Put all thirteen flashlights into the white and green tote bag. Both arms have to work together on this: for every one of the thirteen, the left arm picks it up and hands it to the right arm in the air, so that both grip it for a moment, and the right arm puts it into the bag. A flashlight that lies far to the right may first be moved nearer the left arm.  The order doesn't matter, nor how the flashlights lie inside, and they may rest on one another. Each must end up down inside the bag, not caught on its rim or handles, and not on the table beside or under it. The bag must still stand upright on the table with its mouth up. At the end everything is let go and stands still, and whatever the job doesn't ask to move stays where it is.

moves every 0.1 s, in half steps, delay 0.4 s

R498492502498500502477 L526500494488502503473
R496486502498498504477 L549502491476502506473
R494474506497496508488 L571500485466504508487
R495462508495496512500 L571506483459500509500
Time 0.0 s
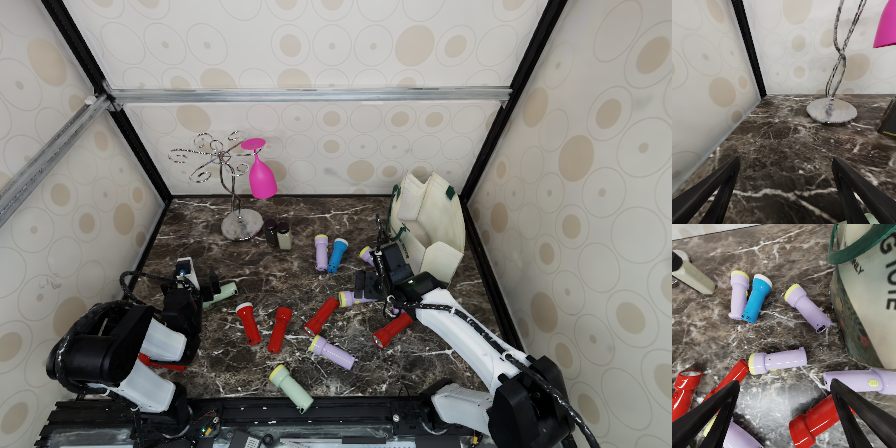C550 R528686356484582555599516505095 L401693369472517595596512526095

R491454511495496514500 L562528476447496512500
R488454507493494515500 L558542470441496514500
R488456505491492515500 L554544464441496516500
R488458503489490515500 L555540460443496516500
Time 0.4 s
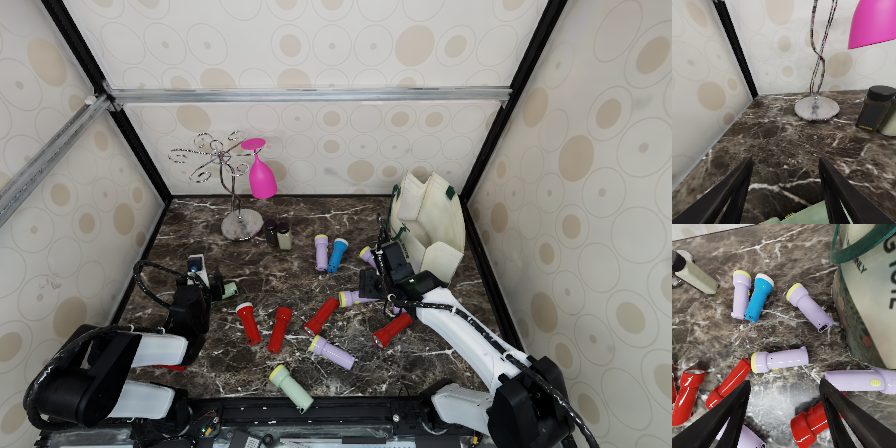C550 R528685356482582554598518505072 L411689369477522595597515520068

R488458503489490515500 L555530460445498514500
R488458499489490515500 L556526462447500514500
R488458499489490515500 L553528460447500514500
R488456499489490515500 L553528456447502516500
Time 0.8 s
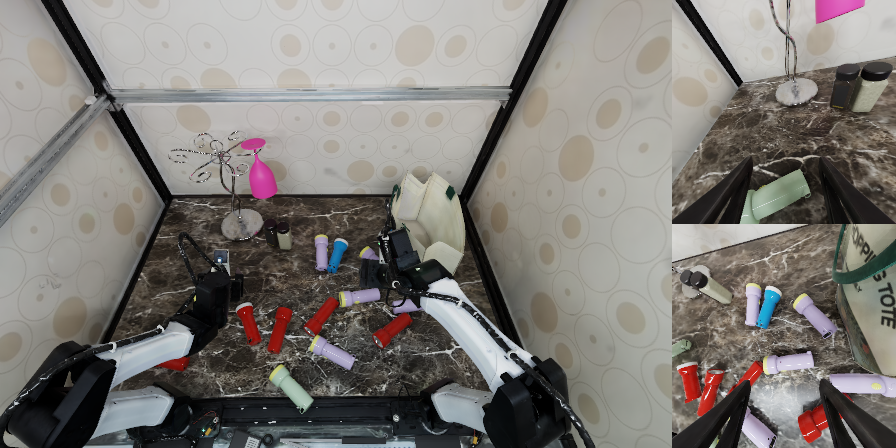C550 R527677359475581553596526506072 L425690367480542589597523510068

R486456499489490517500 L555524456449504514500
R486458499489490517500 L557520458451506511500
R488458497489490517500 L561518458451508509500
R488458499489488517500 L563518456449510510500
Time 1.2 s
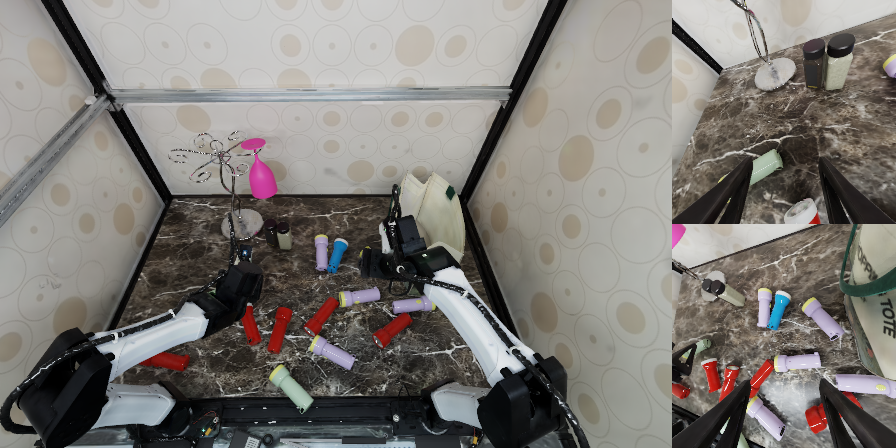C550 R525671360467581549594534507072 L438691364482561578596529499068

R486456497489488517500 L565518455448512508500
R486456497489488517500 L565516453448514508500
R486456497489488517500 L565516453450514505500
R486456497489490517500 L567514451450516505500
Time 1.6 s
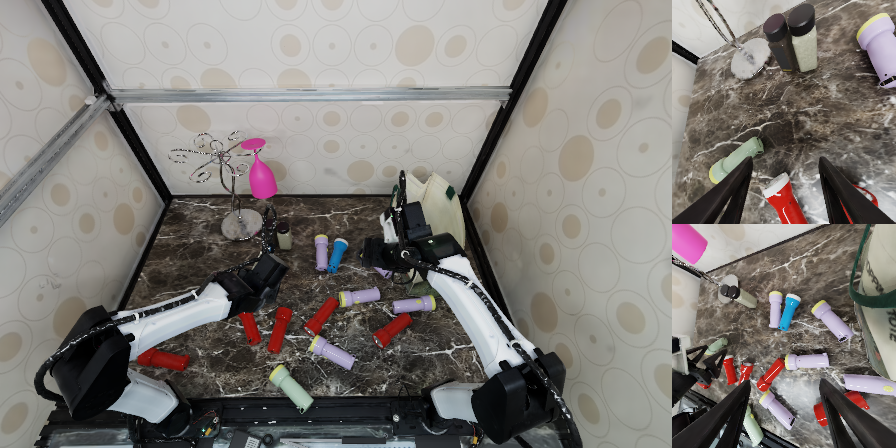C550 R524664362459580545591542508072 L451692361483575564594532487068

R486458495489490517500 L567512451450516505500
R486458495489490517500 L567512451448518504500
R488456495489490519500 L567510451448518504500
R488456497489490519500 L565510449448520504500
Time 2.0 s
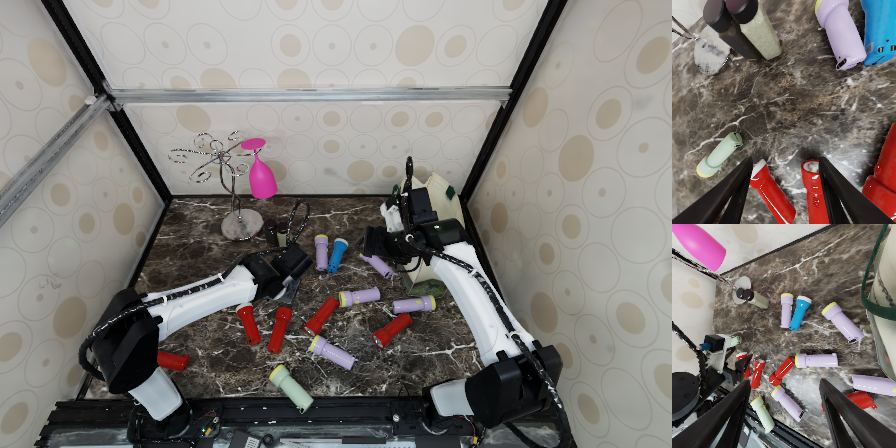C550 R523657363452577541587549509072 L464692358488587548592528473068

R489470493491490515500 L537510453460516505500
R487472491493490513500 L531512454462516505500
R489474491493490513500 L527510456464516506500
R490470495493492513500 L536506463466516504500
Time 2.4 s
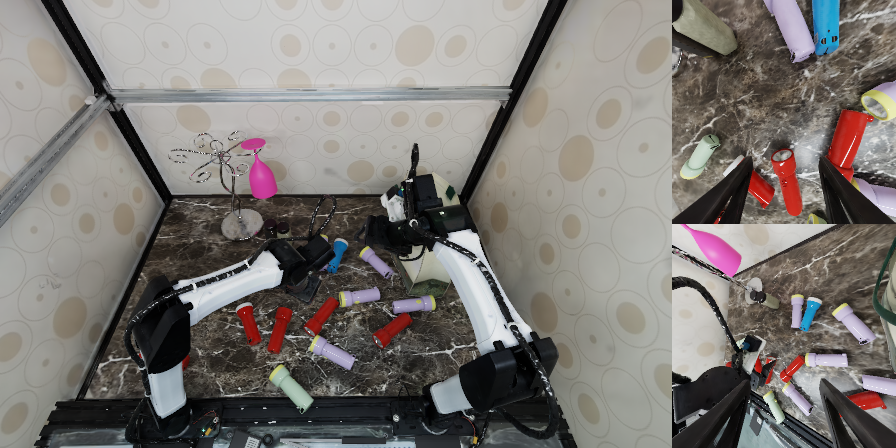C550 R521650365445575537582556510072 L478693355493595531590520460068

R494478496495494508500 L524508466474512504500
R494482494495494508500 L516508465474512506500
R494484494495494508500 L512506467476510506500
R494482496497494508500 L516506475478510506500
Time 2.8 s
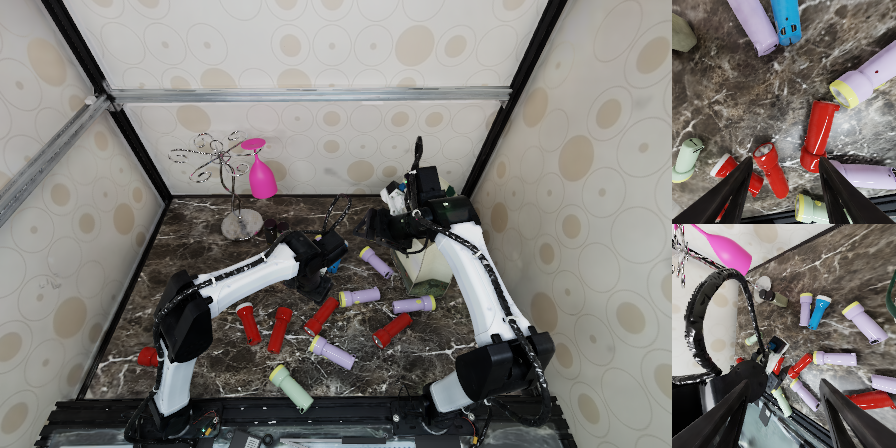C550 R520646365439572533579561510072 L485693352496598517587512451068

R496482496496494506500 L512508475480510505500
R496484494496494506500 L508508473480508505500
R496484496496496506500 L508508473482508505500
R496486496496496506500 L510508475482508505500
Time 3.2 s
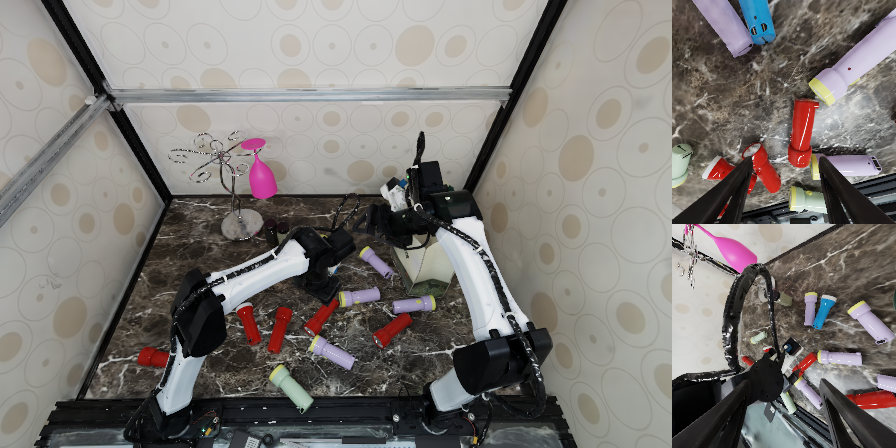C550 R519644365437571531576564510072 L490693350498600509584506447068

R496486496496496506500 L508508475484508505500
R496488496496496506500 L502508478486506507500
R498492496498496504500 L494508478488504507500
R498494496 L495508482488504507500
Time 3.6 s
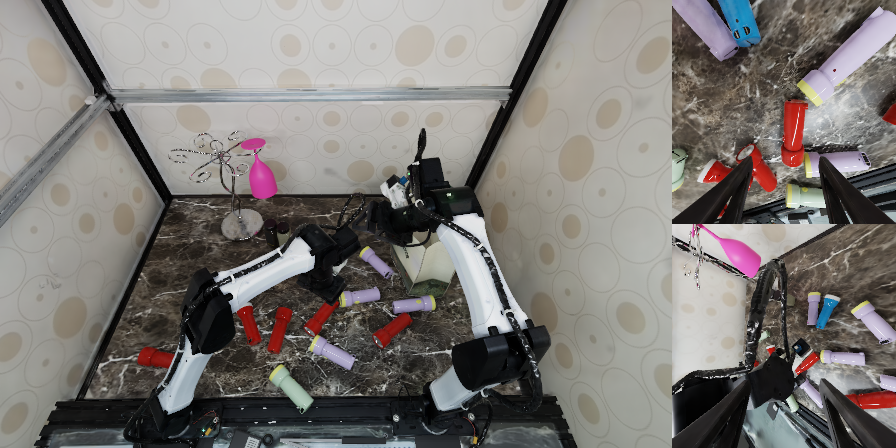C550 R519642366435570530575565510072 L493693349499600505583503444068

R498494496 L493508484490504507500
R498494496 L495508484490504507500
R498494498 L493508486492502507500
R500496498 L493508488492502505500
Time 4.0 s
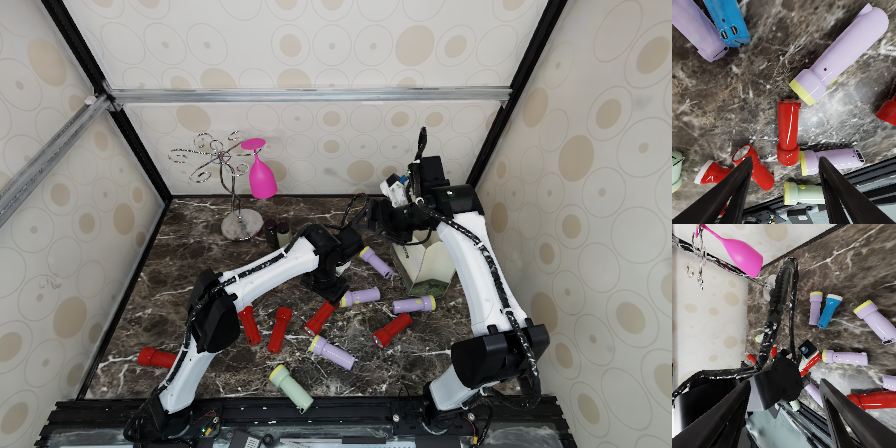C550 R519641366434569530574566510072 L495693349500600502582501443068

L495504490494502504500
L498500494
hold
hold
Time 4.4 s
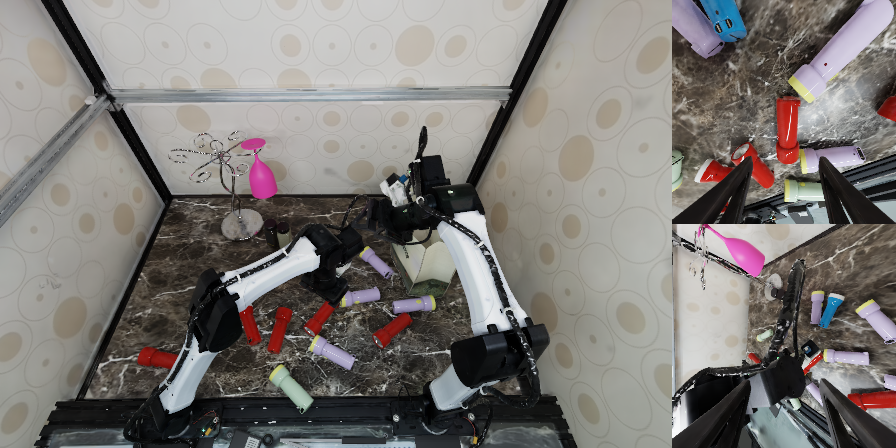C550 R518641365433569529574567510072 L495693348498600500581501442068

hold
hold
hold
L502524500502498498500
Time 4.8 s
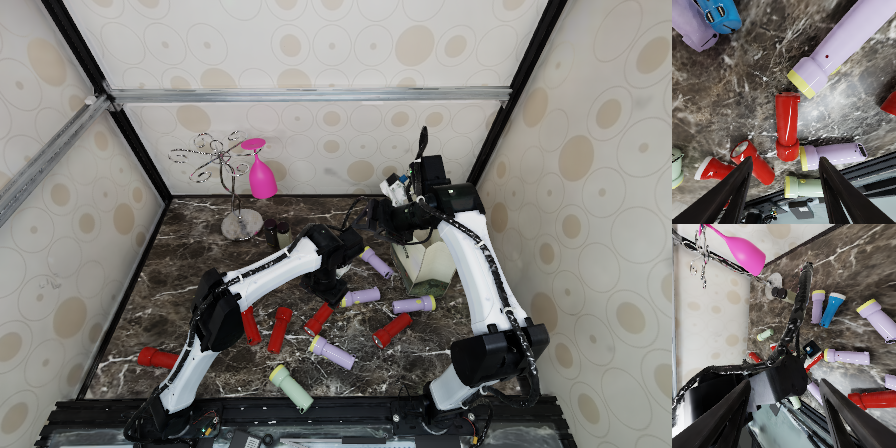C550 R518641365433569528573567511072 L494694347497600498581501441068

L504546498502494498500
L502570494502494500500
L506570498504492496500
L512566505505492492500
L513564511507494491500
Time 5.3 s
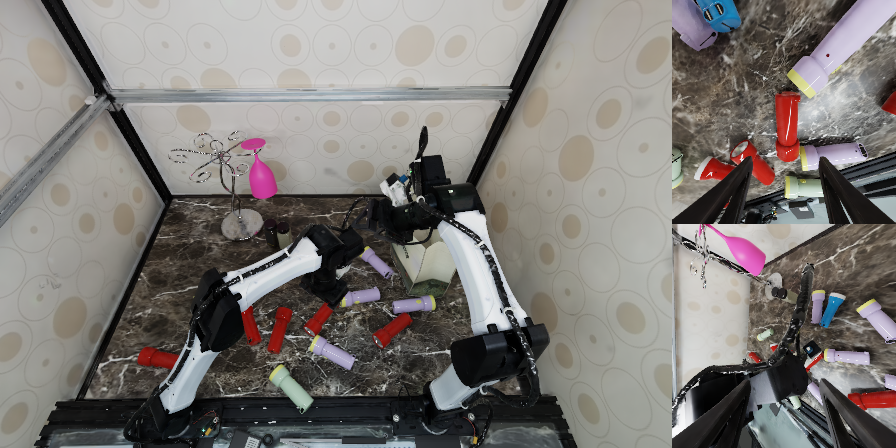C550 R518641365433569528573567511072 L494696346496600497581502441068

L515552511507494491500
L511548509507494491500
L509534507506496494500
L504522506504496496500
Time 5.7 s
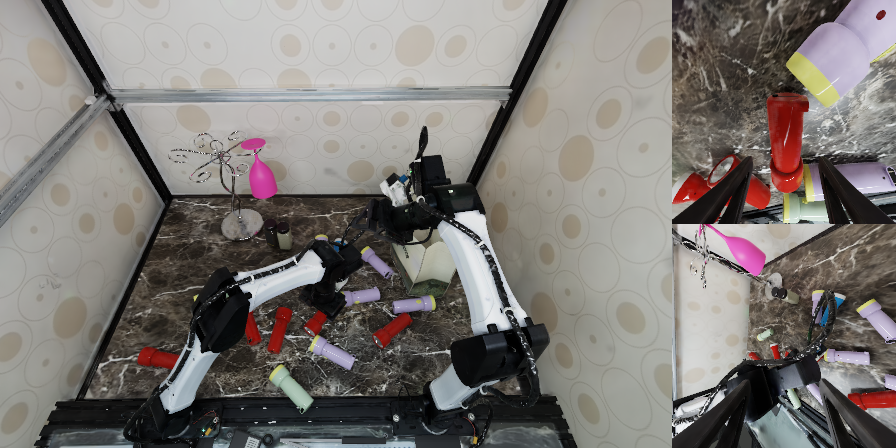C550 R518641365433569528573567511072 L493708344493600495581502442068

L506510506504496498500
L502508504
L500508502
L500508502
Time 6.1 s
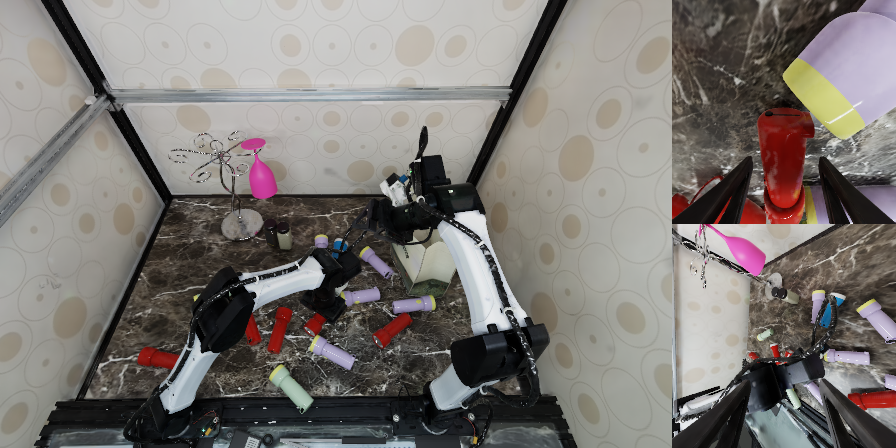C550 R518641365433569528573567511072 L493714345496600497582501442068

L498508500500496500488
L498508500500498500488
L496506498500498500493
L496502500
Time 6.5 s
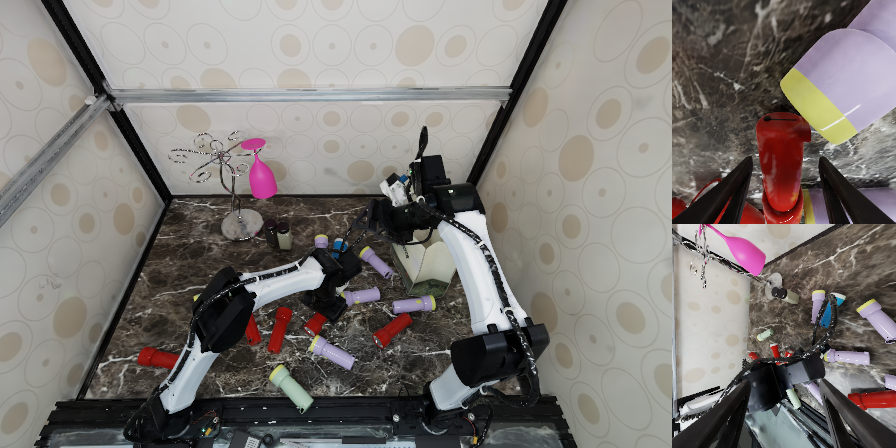C550 R518641365433569528573567511072 L494714345497600498582501443068

hold
hold
L500496500500500500464
L500496500500500500464
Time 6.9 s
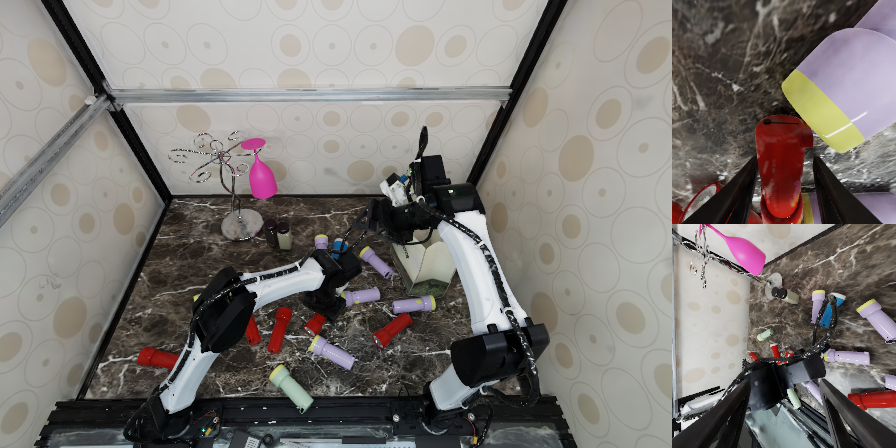C550 R518641365433569528573567511072 L494715345497600498583501444057

L500496500500500500482
L500496500500500500486
L500496500500500500486
L500496500500500500486
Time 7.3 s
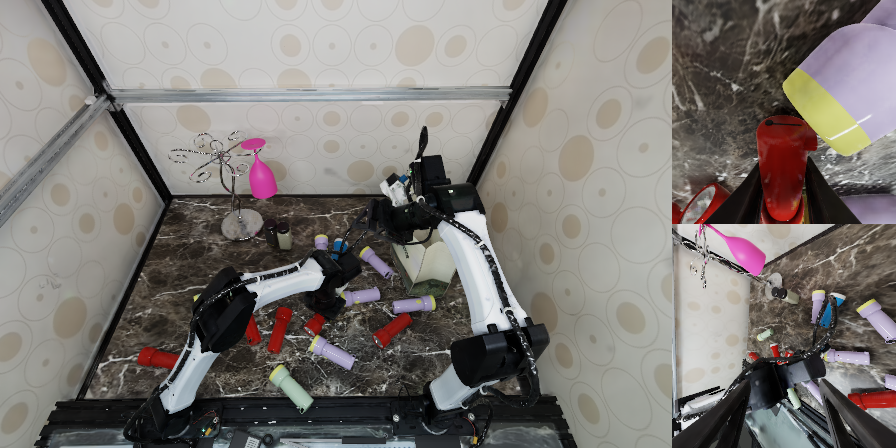C550 R518641365433569528573567511072 L494716345497600498583501444037

L500464502
L500432502
L505394512501498490490
L507370520503494480490
L508378524502490468490
L508382534503486458490
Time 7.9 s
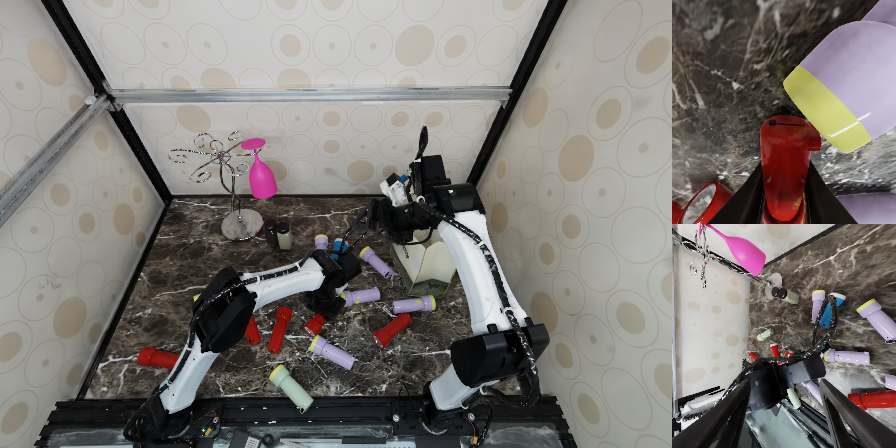C550 R518641365433569528573567511072 L494714345497600497583501444036

L513394539503486450490
L523404541502486446490
L531414540502486444490
L535418538502488442490
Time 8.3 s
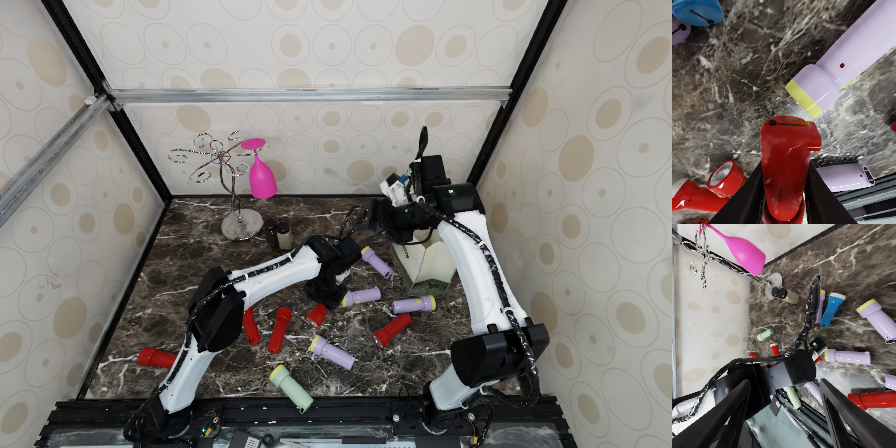C550 R518641365433569528573567511072 L496702348504600497584495447036

L537414540502488440490
L537408544504488438490
L539402545504488436490
L539398545504488436490
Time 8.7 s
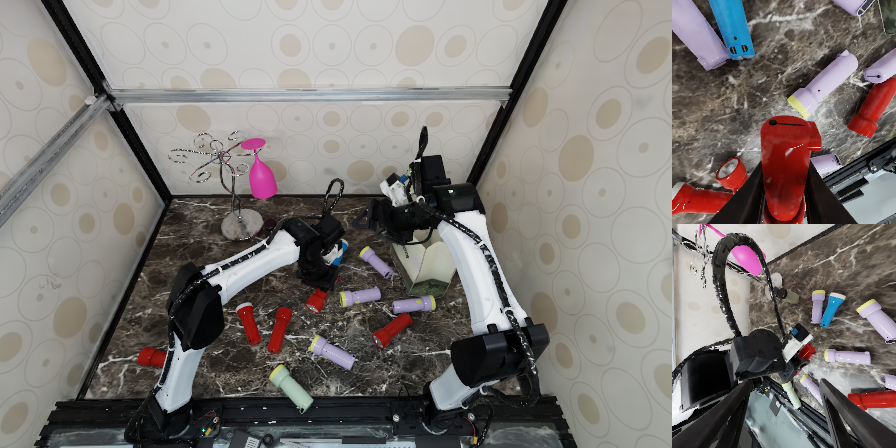C550 R518641365433569528573567511072 L496692354525597498586477455036

L539396543503490434490
L539394543503490434490
L539390543503492434490
L539384545505494431490
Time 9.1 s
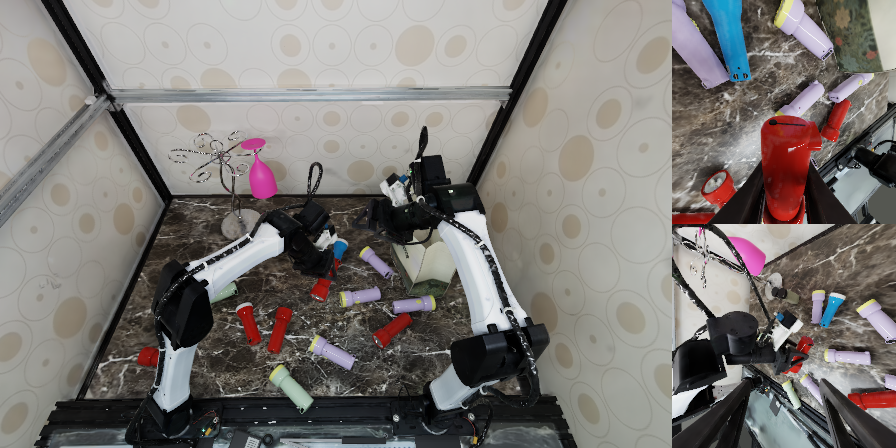C550 R518641365433569528573567511072 L498685360547588498582456464036

L537380544505494431490
L535378542505496431490
L533372542505496429490
L533368542505498429490
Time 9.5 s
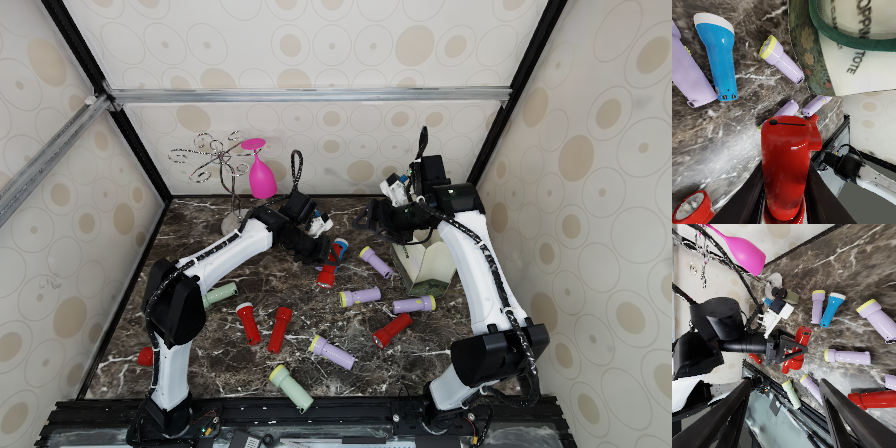C550 R518641365433569528573567511072 L501678367566575500572436474036

L529364540505498429490
L527362538507500429490
L525364536507502431490
L523366537507502431490
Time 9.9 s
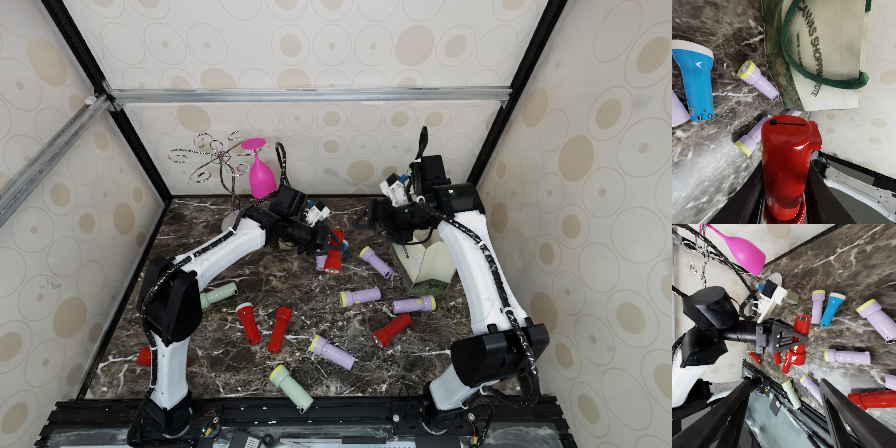C550 R518641365433569528573567511072 L504671374583556502556419483036

L516388525512504447490
L511420513513506463490
L506450504513506479490
L502468500511506485490
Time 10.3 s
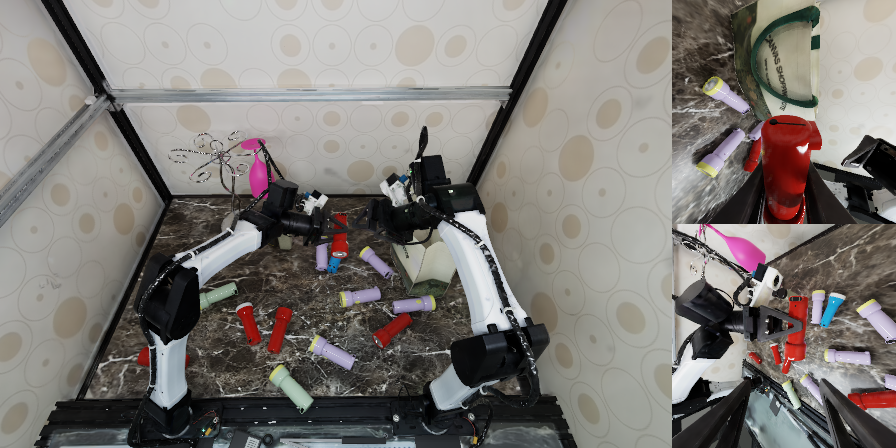C550 R518641365433569528573567511072 L508660381595532505533406491036

L500476500513506489490
L500478500513506491490
L500482502513504491490
L498484502510502493490
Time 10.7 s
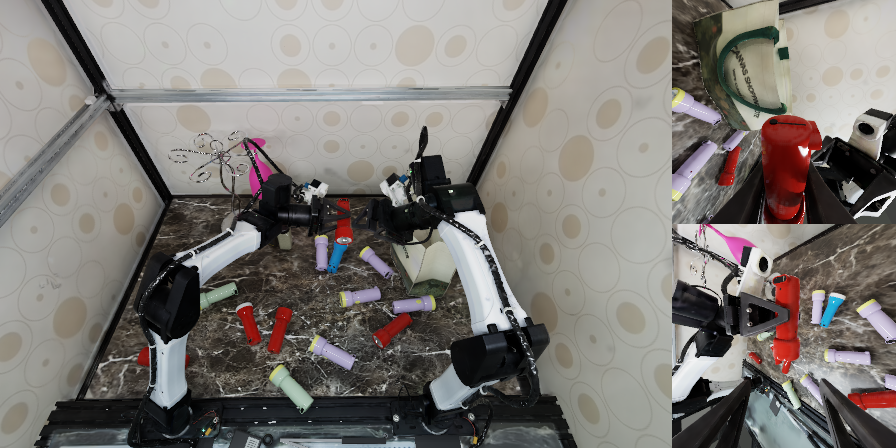C550 R518641365433569528573567511072 L509651383598518506518402491036

L500488502508500495490
L500492502
hold
hold
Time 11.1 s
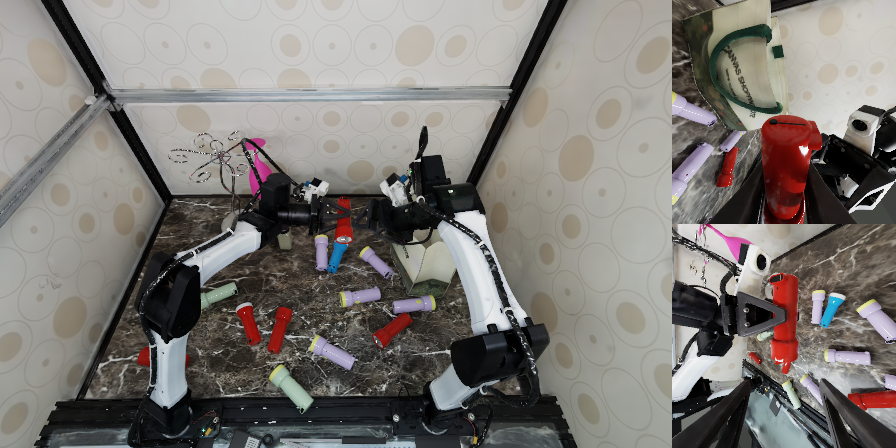C550 R518641365433569528573567511072 L509650383599514504515402488036

hold
hold
R481516509
R463530519
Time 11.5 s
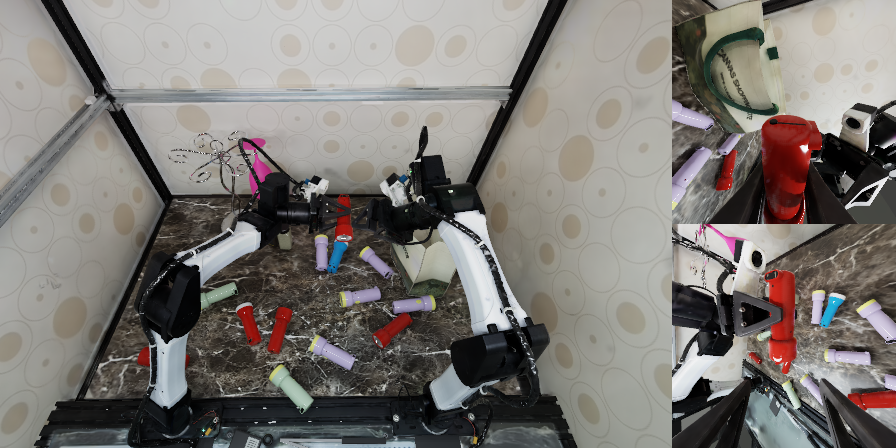C550 R518641365433569528573567511072 L509648383599512504513402485036

R450546526
R448552524
R458550527
R473534522
R479530517
R479528513
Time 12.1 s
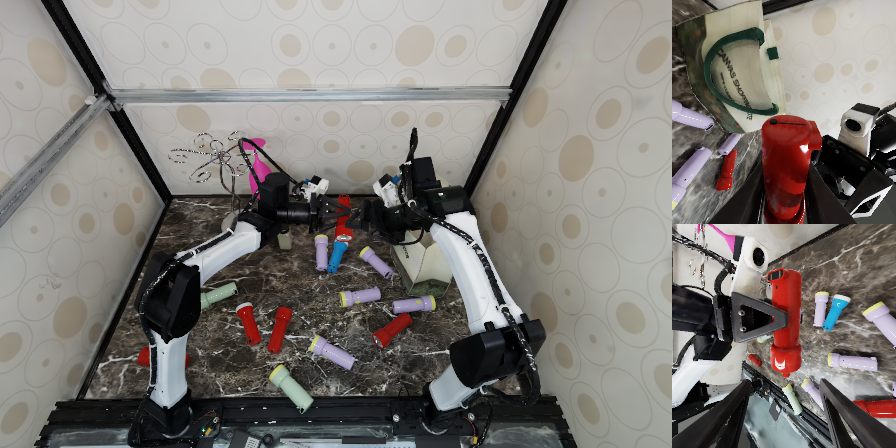C550 R514644367433568529573567512072 L509648383599512504513402485036

R477532510
R478532508
R480532507
R482532505
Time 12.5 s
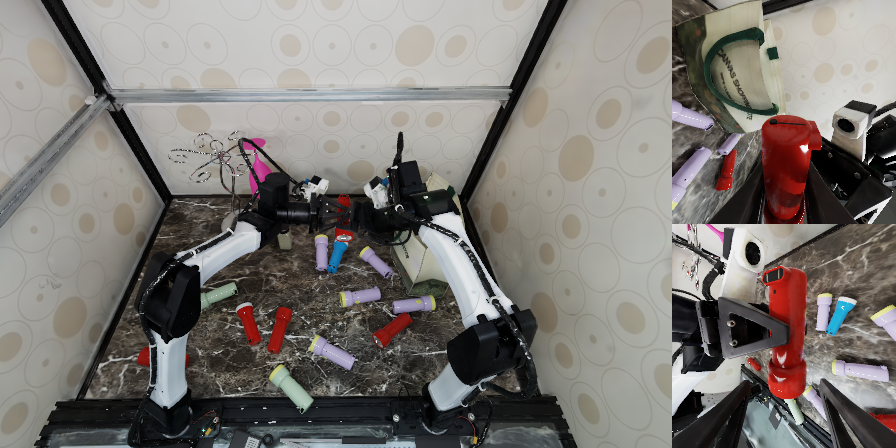C550 R509647370433568530573567511072 L509648383599512504513402485036

R482532505
R484532505
R488528503
R490524501
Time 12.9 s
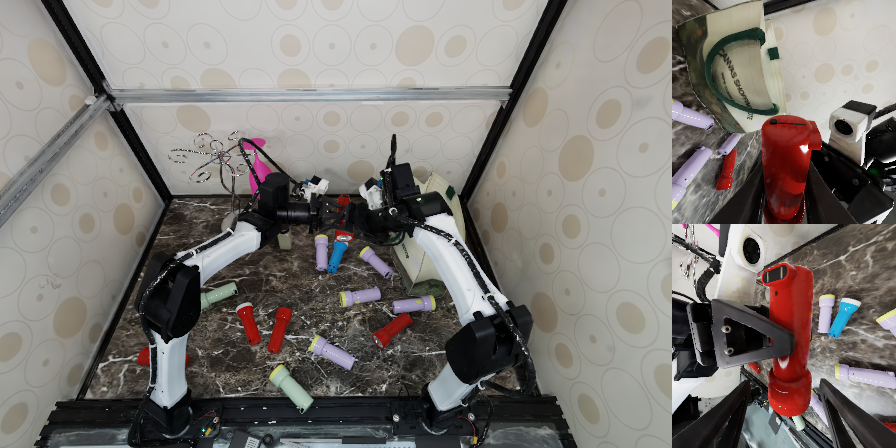C550 R507650371433568530573567511072 L509649383599513505513402485036

R492520499
R494520498
R494520496
R494520496
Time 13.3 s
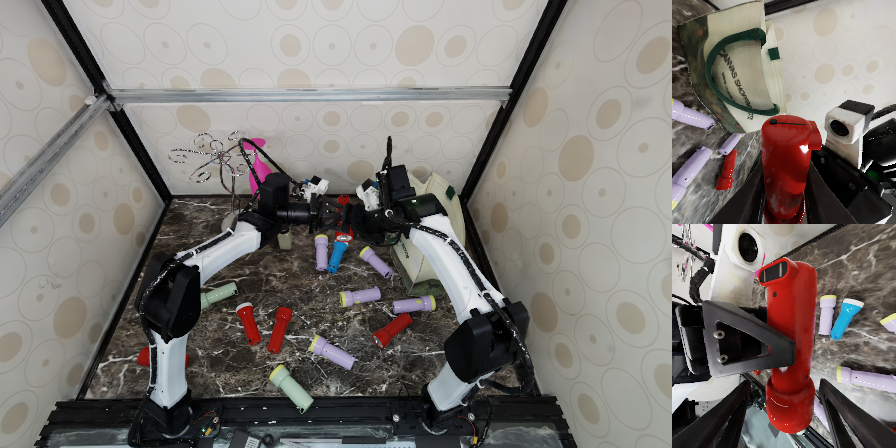C550 R505651372433568530573567511072 L509649383599513505513402486036

R496518496496500498460
R498512498496500500460
R500506500498500500478
R498500498500500502486
R498500500500500502486
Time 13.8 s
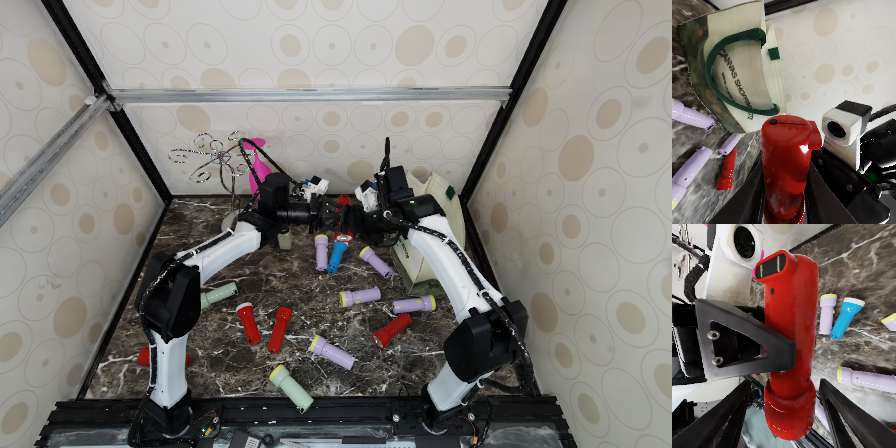C550 R505653372433568529573567511062 L509649383599513505513402486036

R498500498500500502486
hold
hold
hold
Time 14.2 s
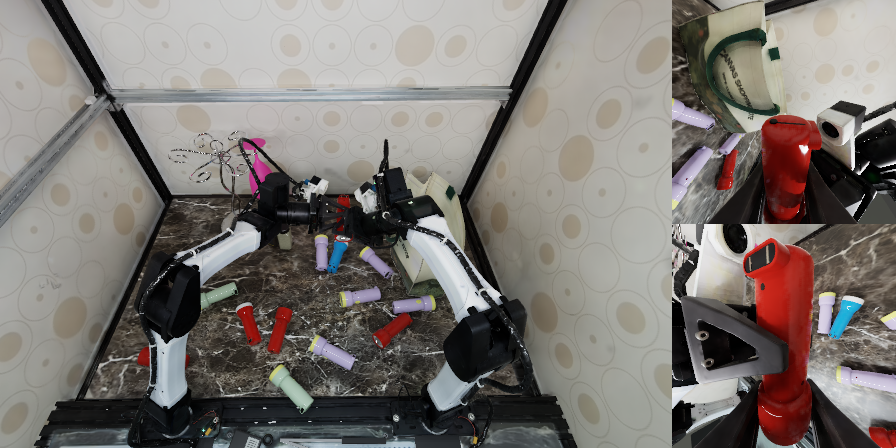C550 R505654372434569529574567510044 L509649384599513505514402485036

hold
L500496500
L500496500
L500496500
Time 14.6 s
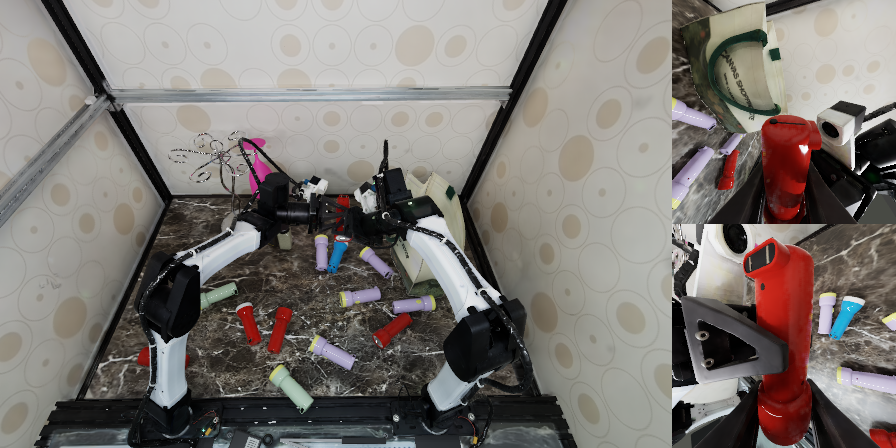C550 R504654372433568529573567511044 L509649384599513505514402485036

L500496500
L500496500
L500496500
L500496500
L500496500
L500496500
L500496498
L500496498
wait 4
L500498500502500500516
L500498500502500500516
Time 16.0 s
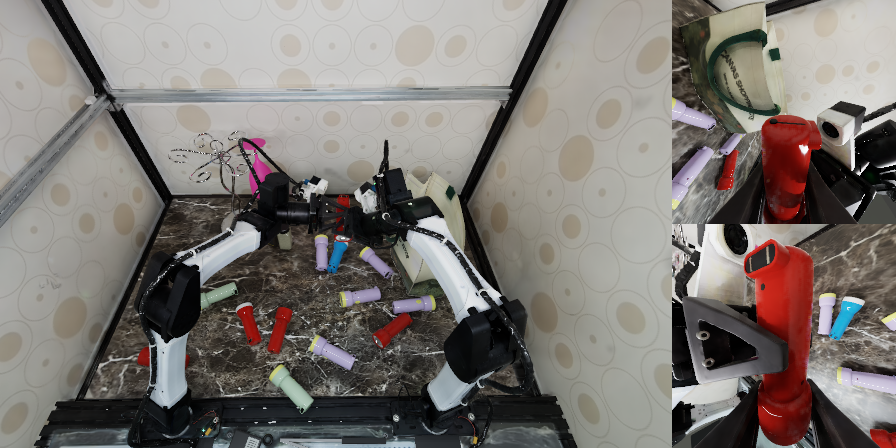C550 R504654372433568530574567510044 L509649384599513505514402486035

L500500500502500500512
R500496502 L500508498
R500496502 L498506498
R500496502 L498508498
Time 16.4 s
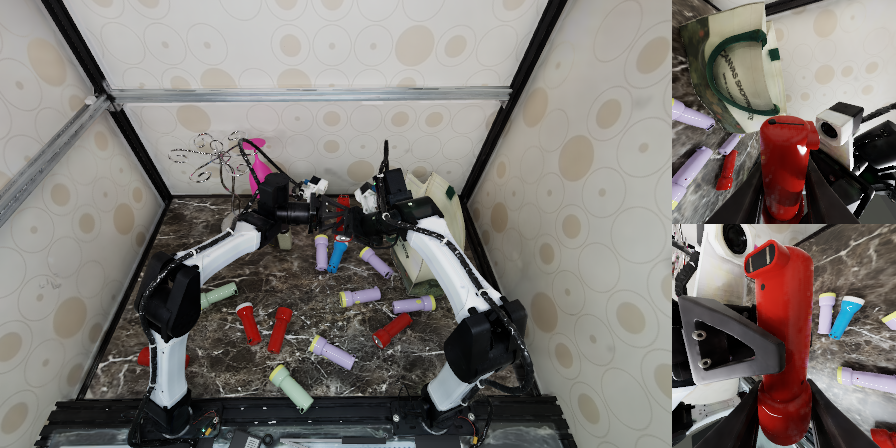C550 R504654372433569529573567509044 L509648384599512505513402485044

R517494509502500494490 L474504498500500504516
R531492516503500488490 L450504495498502504516
R548486525505502484490 L429510483495500512508
R559488536507506479490 L416514472491500519500
R565498540506508476490 L423528453488498529500
